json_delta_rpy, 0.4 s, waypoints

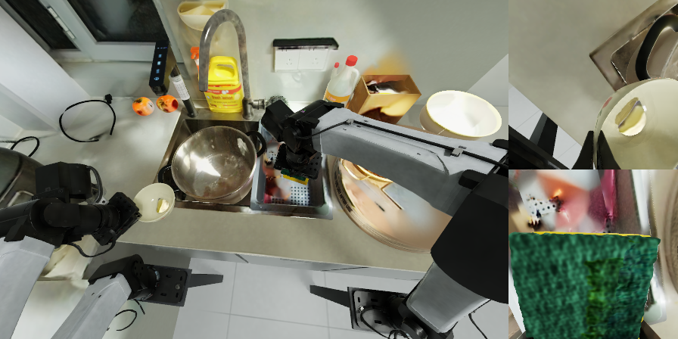R 327 -69 85, 22 -10 -97, -27 -96 4, 68. L 150 354 93, 30 3 -95, 78 -59 23, 5. Camera 47 3 578, 48 9 -87, 10 -99 -5

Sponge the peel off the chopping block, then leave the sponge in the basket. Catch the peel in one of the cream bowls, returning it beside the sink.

{"right": {"position": {"x": 22.0, "y": 9.1, "z": -61.6}, "rotation": {"roll": 0.9, "pitch": -1.0, "yaw": 6.5}, "grip": 0.59}, "left": {"position": {"x": 9.3, "y": 66.4, "z": 9.7}, "rotation": {"roll": -0.1, "pitch": -4.3, "yaw": 6.3}, "grip": 0.00}}
